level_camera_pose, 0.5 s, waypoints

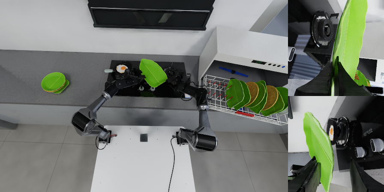R 181 664 476, -69 34 64, 31 94 -16, 40. L 1 661 513, 70 41 58, 42 -90 13, 4. Camera 865, 1 88 48, 100 -1 0
R545666369431534564531594484040 L500665378570541558542410513004

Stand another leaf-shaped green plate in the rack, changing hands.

R540668374432534565532594484040 L502664378572539557537408515000
